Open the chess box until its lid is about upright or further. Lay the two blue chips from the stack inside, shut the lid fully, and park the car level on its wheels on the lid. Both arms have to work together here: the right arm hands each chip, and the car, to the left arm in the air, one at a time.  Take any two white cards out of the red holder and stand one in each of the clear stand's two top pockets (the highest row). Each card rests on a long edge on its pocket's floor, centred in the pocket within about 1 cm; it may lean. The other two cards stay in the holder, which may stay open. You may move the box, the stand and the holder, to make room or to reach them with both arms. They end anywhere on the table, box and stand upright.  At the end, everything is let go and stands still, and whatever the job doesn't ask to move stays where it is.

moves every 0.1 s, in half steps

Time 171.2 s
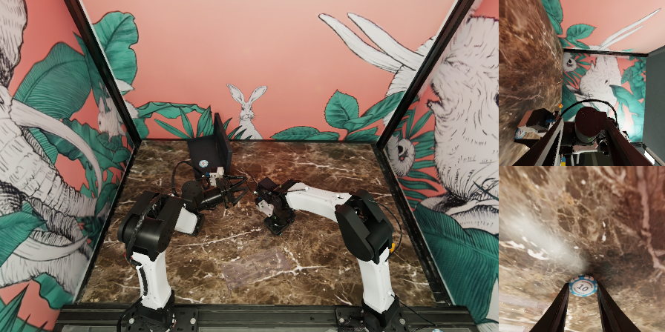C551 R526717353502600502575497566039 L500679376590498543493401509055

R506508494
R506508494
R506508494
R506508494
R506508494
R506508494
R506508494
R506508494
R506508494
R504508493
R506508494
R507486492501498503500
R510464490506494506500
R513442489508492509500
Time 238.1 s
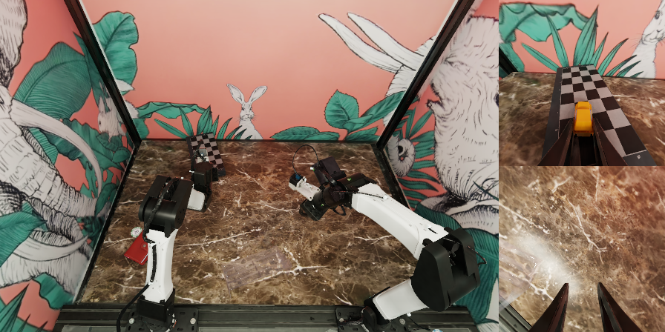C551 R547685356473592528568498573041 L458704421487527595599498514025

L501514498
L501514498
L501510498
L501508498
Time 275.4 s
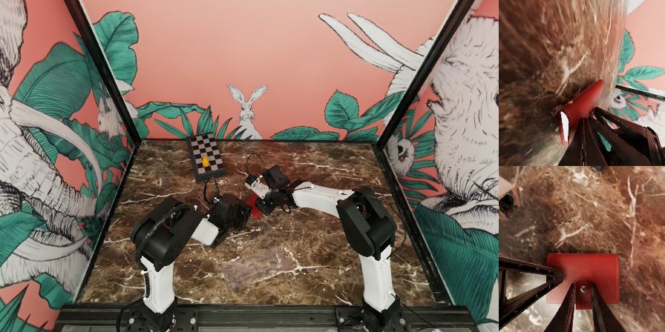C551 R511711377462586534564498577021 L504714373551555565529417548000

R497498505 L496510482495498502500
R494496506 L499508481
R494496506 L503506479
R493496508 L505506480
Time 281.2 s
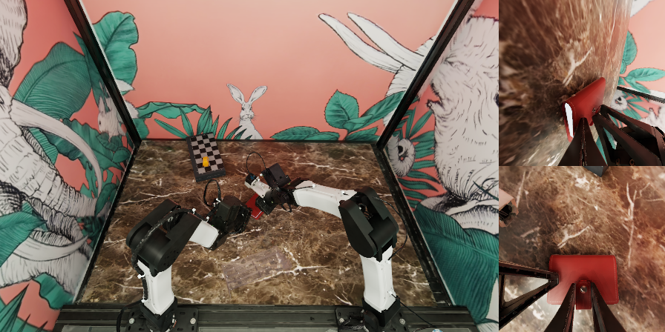C551 R510709376461586534563497578021 L504713370549558565528419551000

R495494504 L496506500
R495494504 L496506500
R495494504 L496506500
R497494505 L496506500
R495494504 L496506500
R495494504 L496506500
R495494504 L496506500
R495494504 L498504499
R495494504 L498504499
R495494504 L499504497
R495494504 L498504499
R495494504 L498504499
R497496505 L498504499
R497496505 L499504497
R495496504 L499504497
R495494504 L499504497
R495496504 L498504499
R500492500511500513500 L493516492494500503500
R504488498518500524500 L489528487489500507500
R506482494526500535500 L490528485490500506500
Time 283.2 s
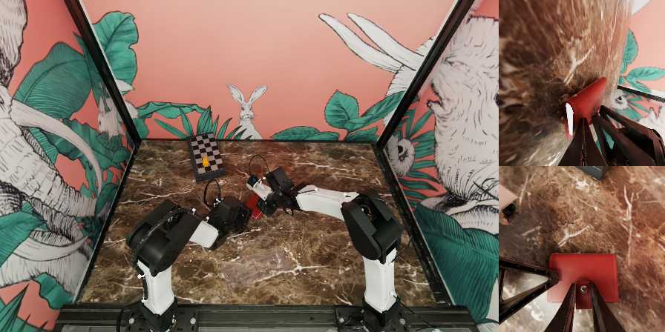C551 R511710375458583537563496578021 L504714369550558564528419551000

R504476493527500541500 L491526488492500507500
R503476495529500542500 L491526488492500507500
R503476495529498542500 L490526490492498507500
R503480495529498542500 L490526490492498507500
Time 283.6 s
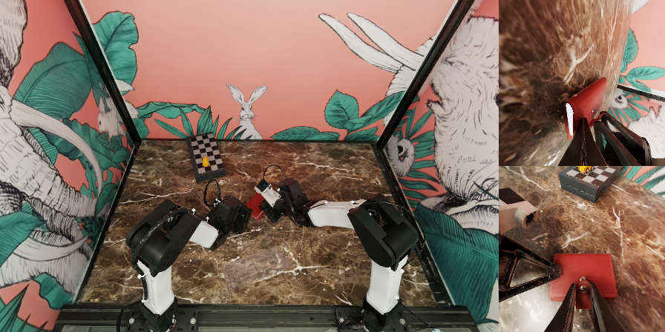C551 R514708373443565550564497577021 L504714369551558564528419551000

R507482492527498541500 L487526490491498508500
R507484492526496540500 L487526490491498508500
R507484492527496538500 L486526492491496508500
R504490493521496532500 L485526494492496509500
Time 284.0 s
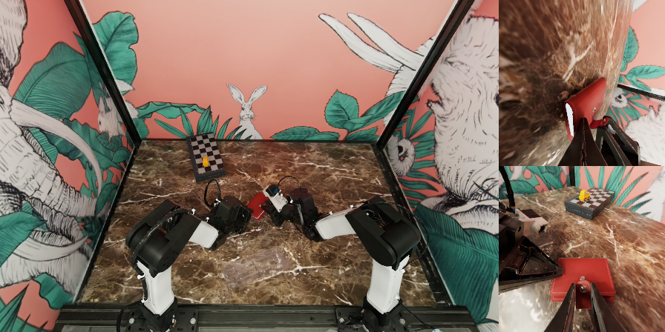C551 R517705371433546558564497577021 L505713369551558563528419551000

R505498491519496531500 L485528494492496509500
R508502491519496531500 L485528494492496509500
R508504491518496529500 L485528494492496509500
R504504493512498520500 L485528494492496509500
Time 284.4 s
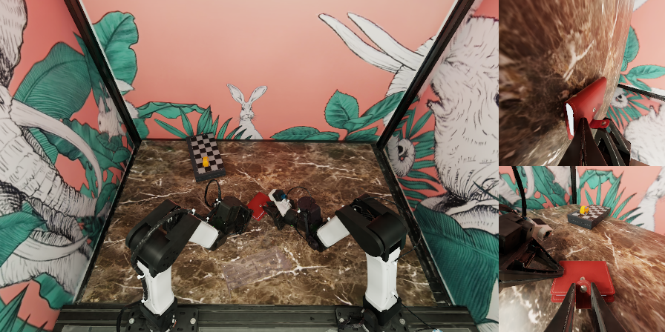C551 R518705370428532561564497577021 L505714368551558563529419551000

R503500495507498513500 L484528496492496509500
R500500496502498508500 L484526496493496508500
R500504496501498507500 L484526496493496508500
R501506494499498506500 L485526494493496508500
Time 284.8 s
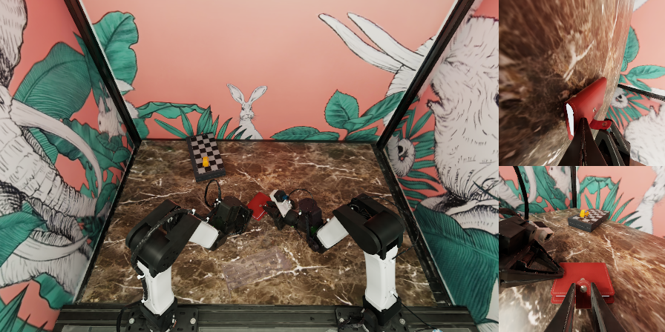C551 R518704370426528562564498577021 L505714368551558563529419551000

R501506494499498506500 L485526494493496508500
R501508494 L485526494493496508500
R501508494 L485526494493496508500
R501508494 L485526494493496508500
R501508494 L485526494493496508500
R501508494 L485526494493496508500
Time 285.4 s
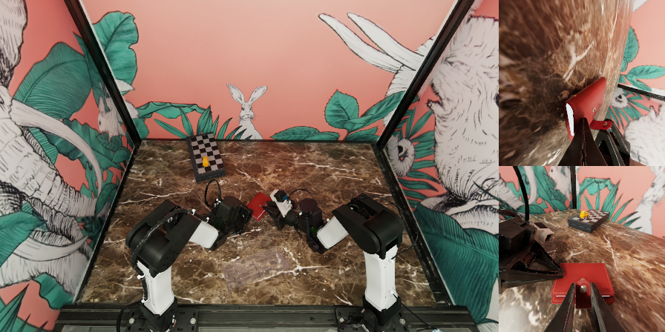C551 R518704370426527562564498577021 L505714369551558563529419551000

R500508496 L485526494493496508500
R500508496 L485526494493496508500
R500508496 L485526494493496508500
R500508496 L485526494493496508500
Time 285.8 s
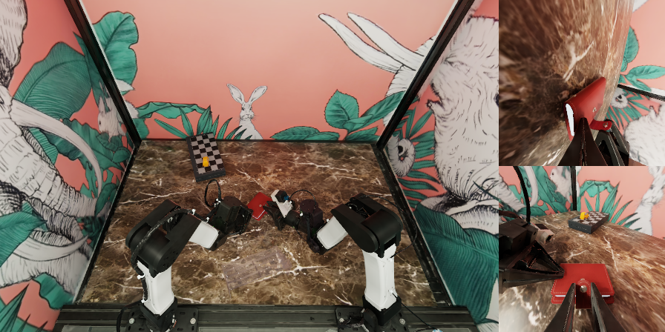C551 R519704370426526562563499577021 L505713369551558563529419551000

R500508496 L485526494493496508500
R500508496 L485502489494498506500
R500508496 L483480486495498504500
R499508497 L484458479496498502540
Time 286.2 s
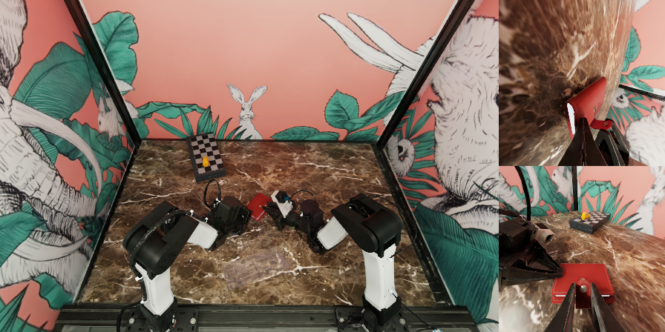C551 R519704369425525561563499578021 L504713368550560563529420552000

R500508500 L490438481501500498540
R502506504 L501444482515492494540
R503506506 L514448487529484489540
R503508506 L537420507551478478540
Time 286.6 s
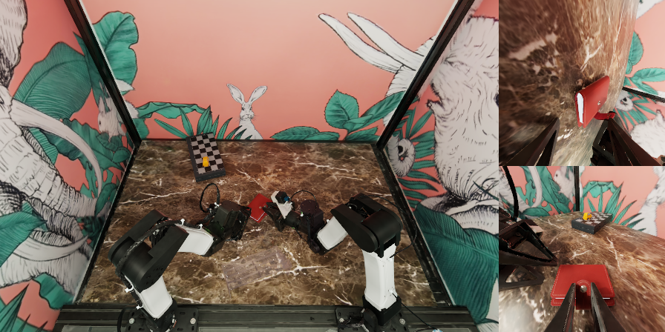C551 R518704368424525559561500579021 L501711361544561565531421553073

R503508506499506497500 L536432505548478476524
R503508506499506497500 L529444505541480477509
R503508506499506497500 L529456514531486478500
R505510507498506496500 L529462518522492481500
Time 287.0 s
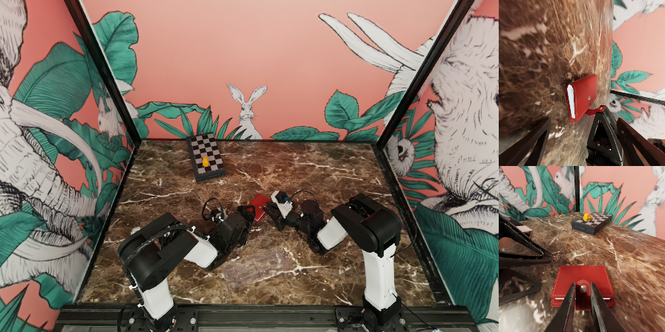C551 R518704369423524559561499579021 L503709360540549577523413543089

R506512506498506496500 L526464519517496482500
R504512505498506496500 L526470519513500485500
R506512506498506496500 L526476519512502486500
R505512507498506496500 L527478517511502488500
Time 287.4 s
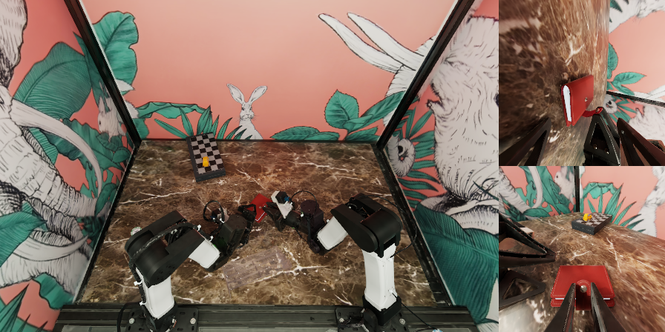C551 R518704368423524559561499579021 L504709361540545580520411541089

R503512506498506496500 L525478516510502490500
R503512506498506496500 L521478512507502492500
R503510506498506496500 L520478509507504492500
R505510507498506496500 L520478509507504492500
R505510507498506496500 L520478509507504492500
R503510506498506496500 L520478509507504492500
R503510506498506496500 L520478509507504492500
R503510506498506496500 L520478509507504492500
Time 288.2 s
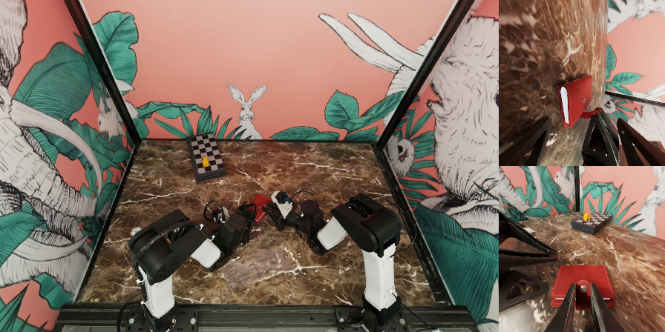C551 R518704368423524559561499579021 L505709362540544580519410540089

R505510507498506496500 L518478508507504492500
R505510507498506496500 L516482504506504494500
R505510507498506496500 L511482504505502496500
R505510507498506496500 L511482504506502494500
R505510507498506496500 L511482504506502494500
R503510506498504496500 L512482502506502494500
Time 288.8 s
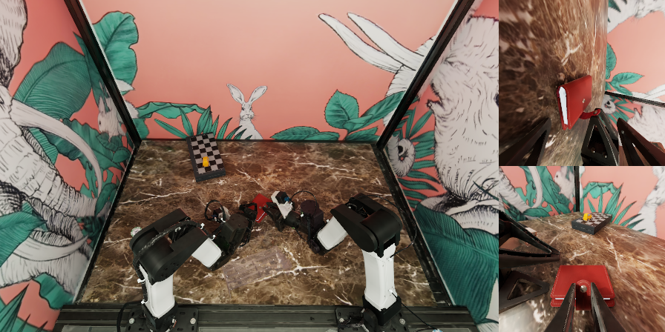C551 R518704368424525559561500579021 L505709362540544580519410540089

R503510506498504496500 L512482502506502494500
R502506505 L512482502505502496500
R502504505 L512482502505504496500
R502502505 L512482502506504494500
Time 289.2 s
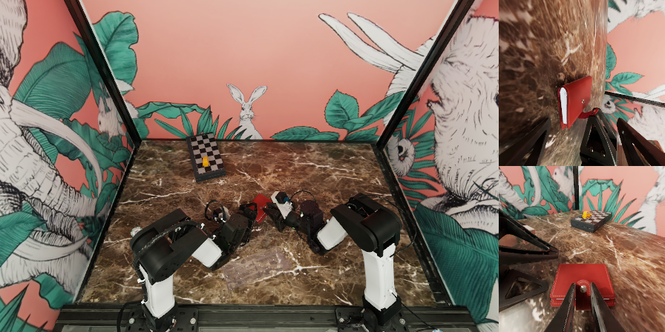C551 R518705369424526560562500579021 L505709362540544580519410540089

R502500505 L512482502506504494500
R502500505 L511482504506502494500
R502500505 L511482504506502494500
R502500505 L511482504506502494500
R502500505 L511482504505502496500
R500500504 L511482504505502496500
R500498504 L511482504505502496500
R498496503 L510482503506502494500
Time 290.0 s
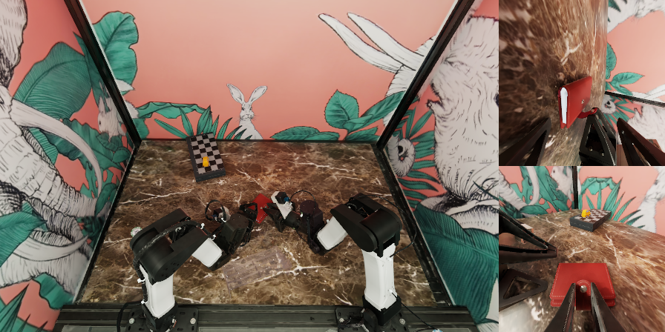C551 R519706369425527560562500578021 L505709362540544580519410540089

R498496503 L510482503506502494500
R498496503 L510482503506502494500
R498494503 L510482503506502494500
R498494503 L516482493506502494500
R500494504 L521482484505502496500
R500494504 L518482485505502496500
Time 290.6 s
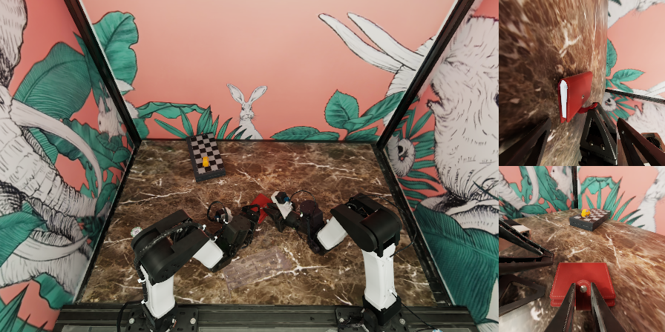C551 R519706369425527560563500578021 L508709361542544579520410540089

R498494503 L514484492503498495500
R496494502 L510484499503496495500
R498494503 L513486498503496495500
R498494503 L513486501503496495500
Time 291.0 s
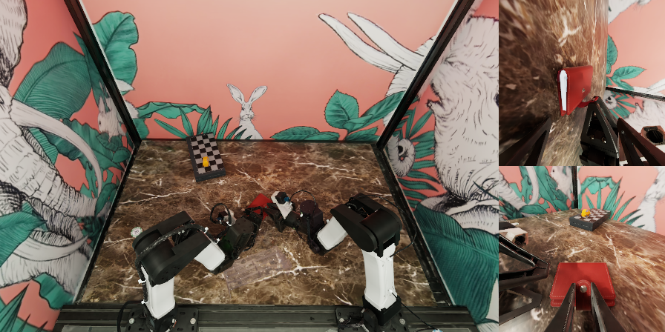C551 R519706369425527560563500578021 L510709358543544579520410539089

R498494503 L514488503504494493500
R496494502 L513488505504494493500
R498494503 L510488506503496495500
R498494503 L503488506503496495500
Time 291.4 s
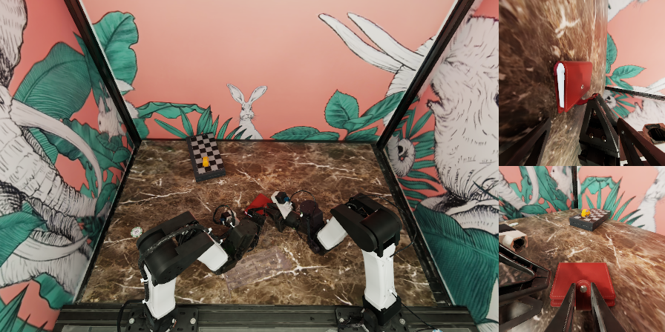C551 R519706369425527560563500578021 L512709358543544579520410539089

R498494503 L501488507503496495500
R498494503 L501488507503496495500
R498494503 L501488507503496495500
R498494503 L501488507502496497500
R498494503 L499488506504496498500
R498494503 L499488506504496498500
R499496502 L499488506504496498500
R499496502 L499488506504496498500
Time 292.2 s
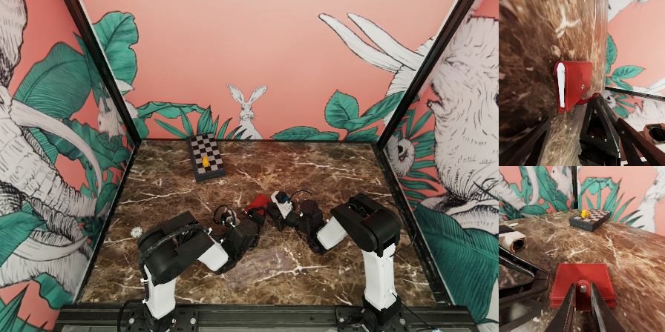C551 R519706369425527560563500578021 L512709358543544579519410539089

L499490506
L499488506
L499488506
L499490506
L499490506
L502484513
L505478516
L505478516
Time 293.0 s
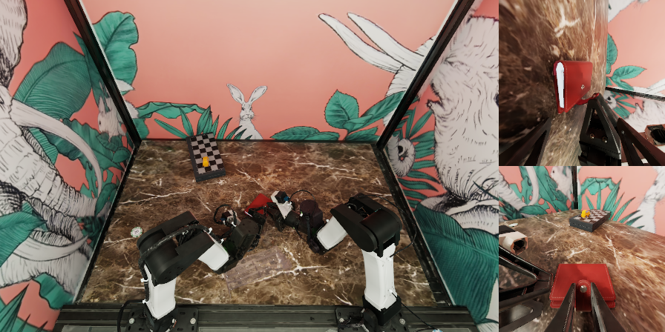C551 R519705369425527560563500578021 L513709358542544579520410540089

L501478514503498495500
L500478512506498494500
L501478510506498494500
L501478510506498494500
L501478510506498494500
L501478510506498494500
L501478510506498494500
L502478508506498494500
L502480508506498494500
L502480508506498494500
L502480508506498494500
L502480508506498494500
L502480508506498494500
L502480508506498494500
L501472507506498494500
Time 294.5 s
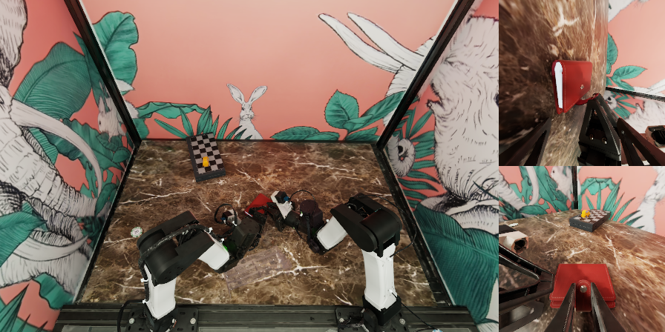C551 R519705369425527560563500578021 L513708359542544579520410540089

L500466504503498495500
L498468503
L498474503
L496490502
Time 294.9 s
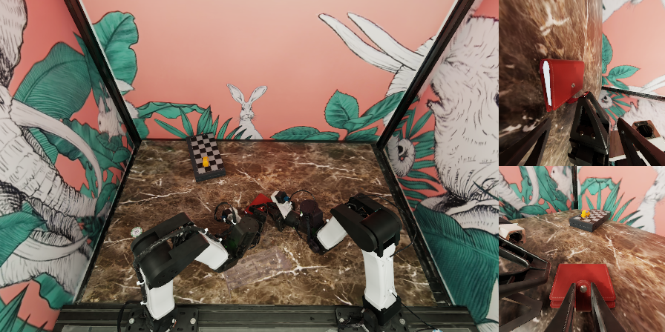C551 R519705369425527560563500578021 L514705359543542580518409538089

L496498502
L496502500
L496506500
L494510499
L493516496
L491520495
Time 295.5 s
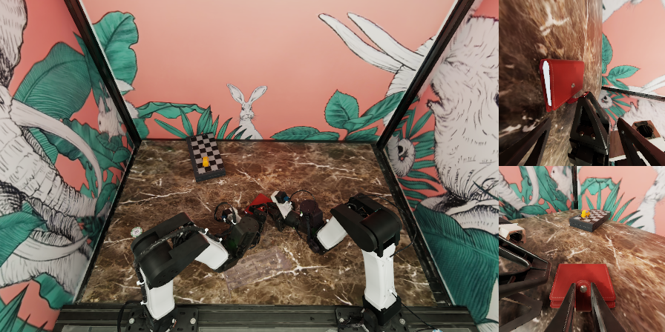C551 R519705369425527560563500578021 L514705359543541580517409538089

L490526494
L490524494
L490518494
L491514495
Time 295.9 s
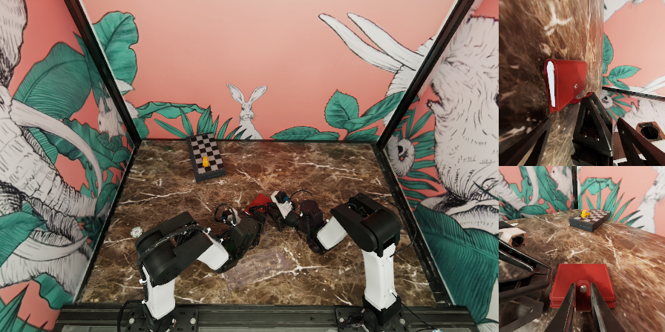C551 R519705369425527560563500578021 L514706359543541580517409538089

L491514495
L490514494
L490516494
L490516494
L490516494
L490516494
L490516494
L490516494
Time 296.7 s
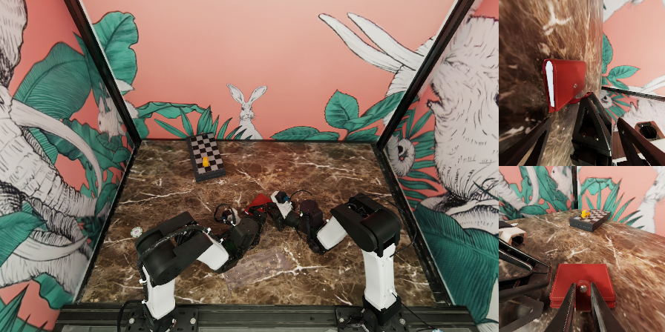C551 R519705369425527560563500578021 L514706359544541580517409537089

L490516494
L493514496
L497508498
hold
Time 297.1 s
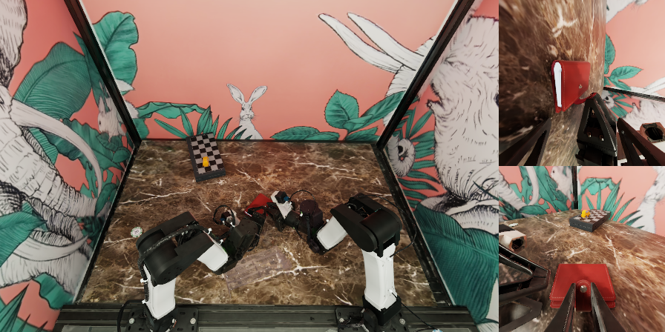C551 R519705369425527560563500578021 L513708358543542580518409539089

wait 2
L502498505
L505496512
L509496517
L513494521
L512494519
L513498517
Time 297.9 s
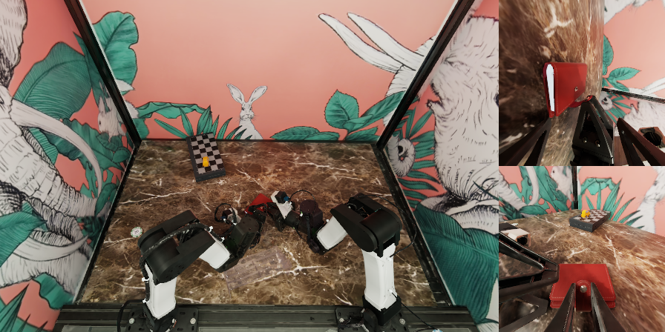C551 R519705369425527560563500578021 L514707361542541581516409538089

L512502516
L513504514
L508502514
L504502514
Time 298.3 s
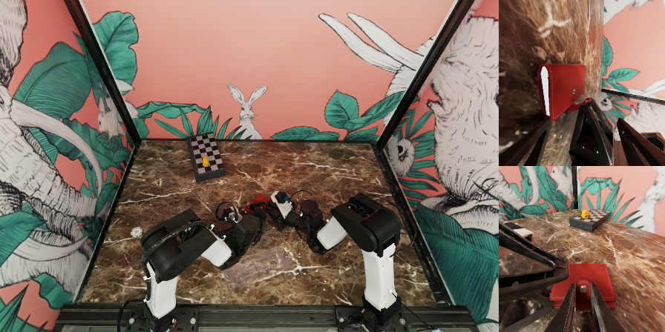C551 R519705369425527560563500578021 L514707362542541581516409538089

L503502511
L505502507
L506502506
L506502506
L506502506
L506502506
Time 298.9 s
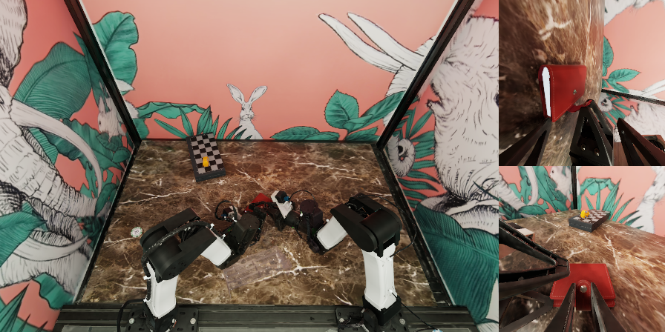C551 R519705369425527561563499578021 L514707363542541581516409539089

L506502506
L505500503
L503500502
hold
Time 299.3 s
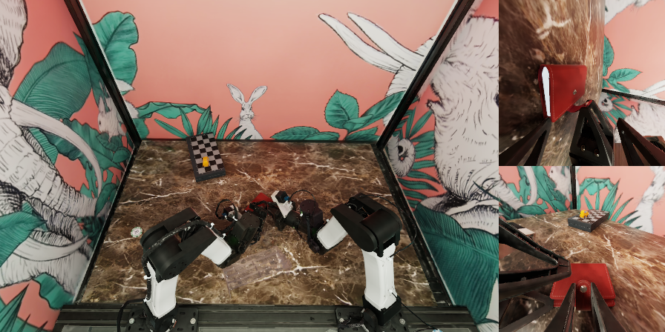C551 R519705370426527561564499577021 L514707363542542580516409539089

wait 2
L502494504
L503488506
L500482509
L497476510
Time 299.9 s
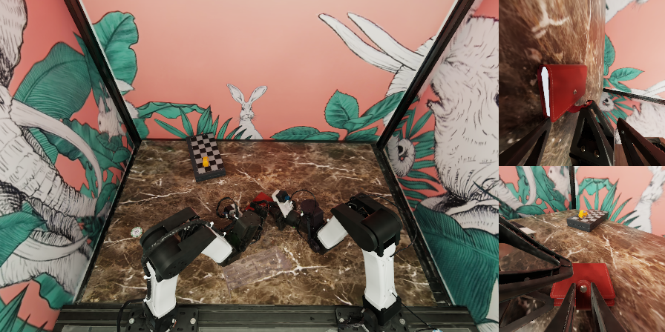C551 R520705370426527562564499577021 L515707364543543579518410540089

R498500496 L493472512
R498500496 L489470515
R498502496 L490472513
R498502496 L491472511505500498500
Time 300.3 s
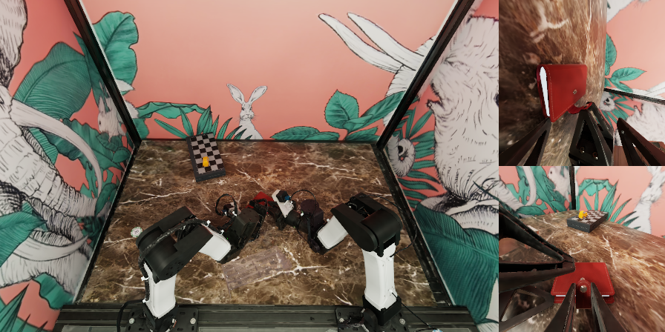C551 R520705370426526562564499577021 L514706365543545578519411541089

R498502496 L492474509507498499500
R498502496 L492474509508496498500
R498502496 L492474509508496498500
R498504496 L492474509508496498500
R498504496 L492474509508496498500
R498502496 L492474509508496498500
R498502496 L492474509508496498500
R498502496 L492474509506496497500
R498504496 L492474509506496497500
R498502496 L492474509506496497500
R498504496 L492474509506494497500
R498502496 L492474509508494498500
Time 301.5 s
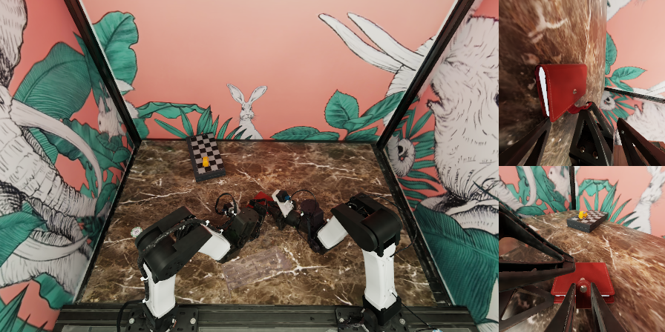C551 R520705370426526562564499577021 L514706365544545578520411541089

R498504496 L492476509506496497500
R498504496 L493476508506496497500
R498504496 L495476509506496497500
R498504496 L495476509506496497500
R498504496 L495478509506496497500
R498504496 L495478509506496497500
R498506496 L495478509506496497500
R498506496 L495478509506496497500
R498506496 L495478509506496497500
R498506495 L495478509506496497500
R498506495 L496482507505496498500
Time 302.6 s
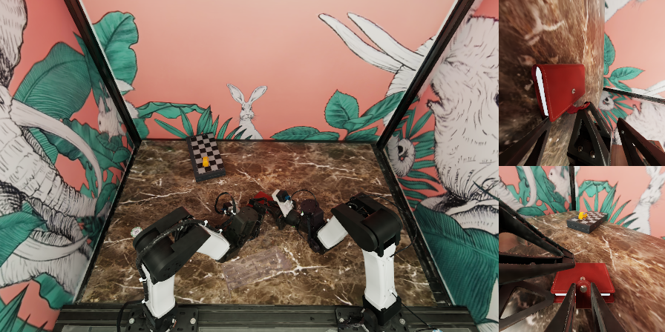C551 R519705371426525562564499577021 L514705365544544578519410540090

R498508495 L497486505505496498500
R498506495 L497492505
R498508495 L498494503
R498506495 L498494503
R498508495 L498494503
R498508495 L498494503
R498506495 L498494503
R498506495 L498494503
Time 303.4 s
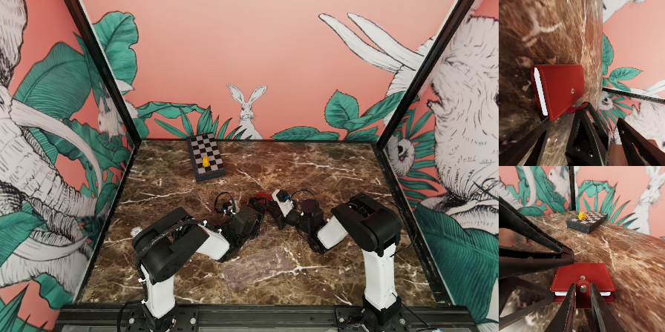C551 R519704371426525563564498577021 L514704366544544579518410539090

R497508494 L498494503
R498508492 L498494503
R498510492
R498510492
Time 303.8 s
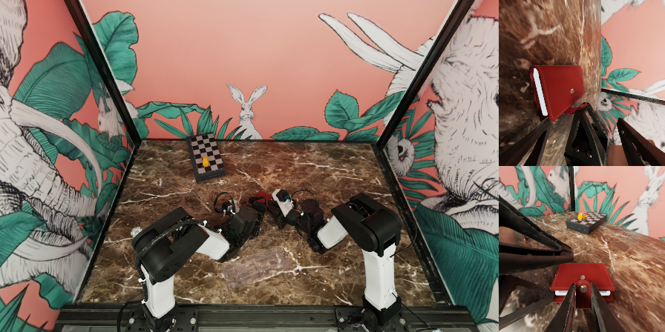C551 R520704371426525563565498576021 L513704366543543580518410539090

R498510492
R498510492
R499516490
R499522490
R499528490
R500534488495498497500
R500536488495498497500 L502498501
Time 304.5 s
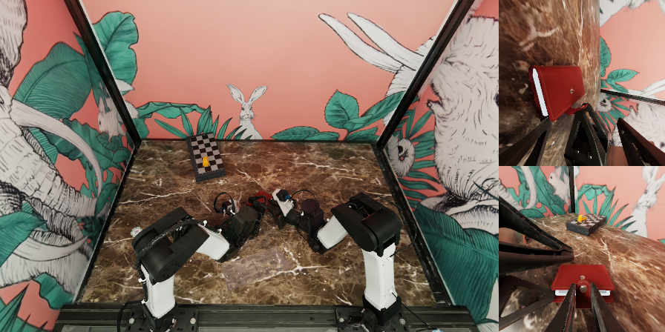C551 R519703371426523563565498576021 L513703367542542580517409538090

R500538488493498496500 L502496504
R500536488493498496500 L501496507
R500534488493498496500 L500494512
R500534488493496496500 L500494516
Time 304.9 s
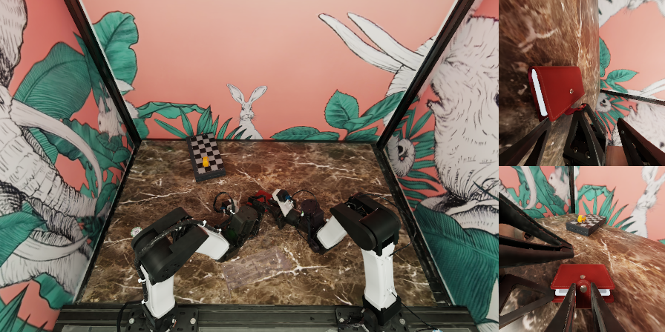C551 R519703371426523564565497576021 L513702367542541581517409538090

R500536488491498495500 L498494520
R501538487491496495500 L499496518
R500540484489496496500 L499500513
R498540483489494496500 L501502510
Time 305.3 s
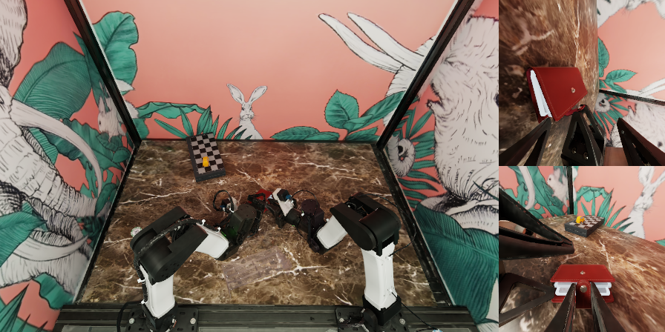C551 R520703372427522565566497575021 L513702368543541581517409537090

R496540482489494496500 L500502509
R496540482489494496500 L500502509
R496540482489494496500 L500502509
R498540483489494496500 L500502509
R496540482489494496500 L500502509
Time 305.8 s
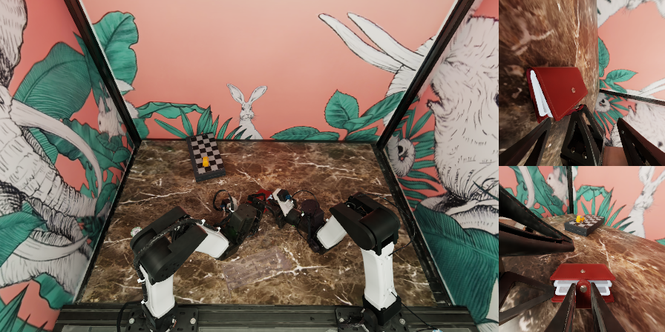C551 R520704372427523565566497575021 L513702368543541580517409538090

R496536482490494497500 L500502509
R495530481490494497500 L499502506
R495530481490492497500 L499502506
R495530481490492497500 L498504503
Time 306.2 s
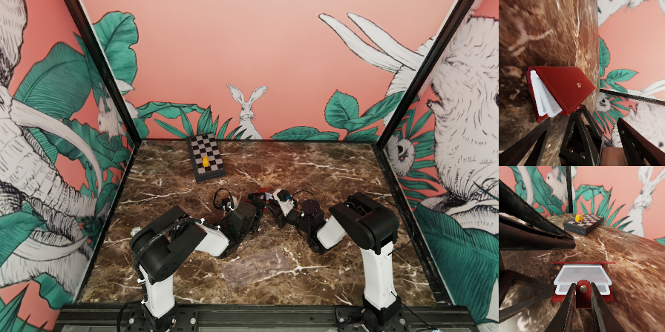C551 R520704372428522565566497575021 L513702369543542580518409538090

R493530480490492497500 L498502503
R493532480490492497500 L498504503
R493530480490492497500 L498502503
R493530480490492497500 L499502502
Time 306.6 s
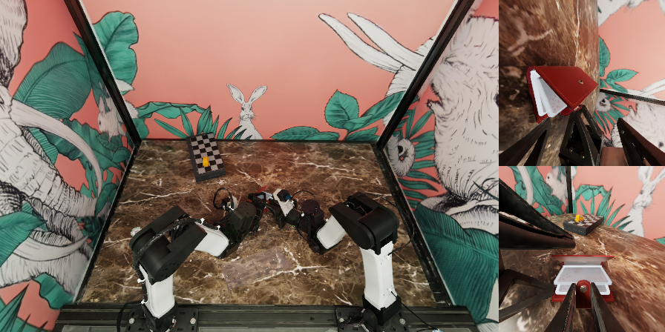C551 R520704372428522565566497575021 L513702369544542580518409538090

R493530480490492497500 L499504502
R493530480490492497500 L499504502
R493530480490492497500 L498504503
R493528480490492497500 L498502503
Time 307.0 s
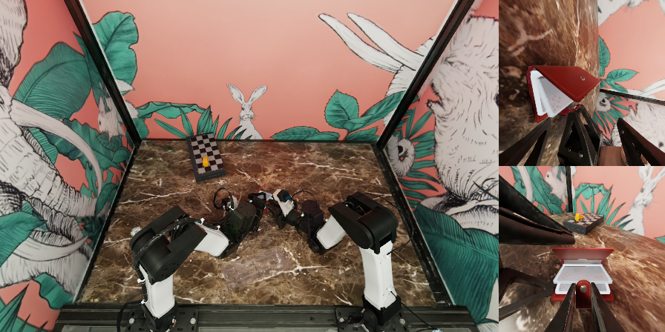C551 R520705372428523565566497575021 L513702369544542580518409538090

R493522480492492498500 L498504503
R492518482492492498500 L498502503
R492518482492492498500 L498502503
R492518482492492498500 L498502503
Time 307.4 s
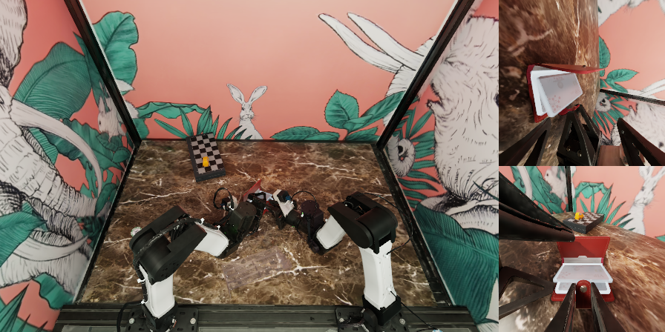C551 R520706372428524565567497575021 L513702369544542580518409538090

R494518483492492498500 L499502502
R492516482492492498500
R492516482492492498500
R492516482492492498500
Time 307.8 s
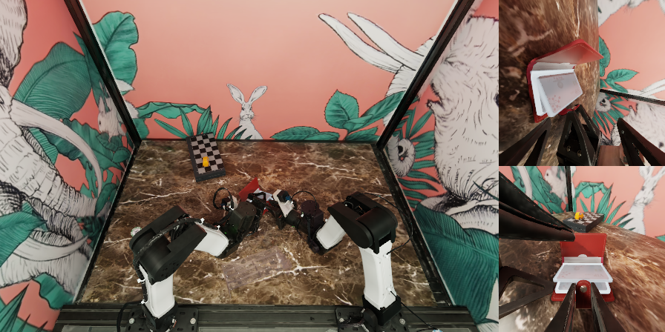C551 R520706372428524565567497575021 L513702369544542580518409538090

R494516483492492498500
R494516483494492499500
R494516483494492499500
R492516482494492499500
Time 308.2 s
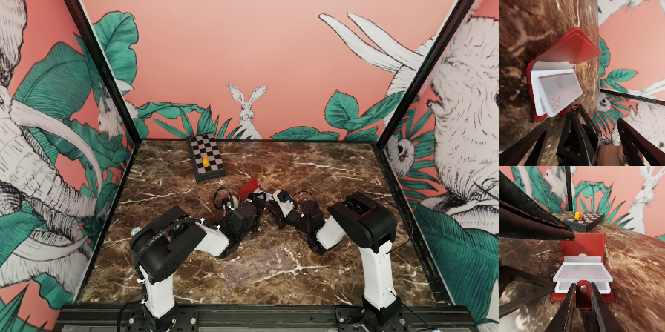C551 R520706372428524565567498575021 L513702369543542580518409538090

R492514482494492499500
R494514483494492499500
R494514483494492499500
R492514482494492499500
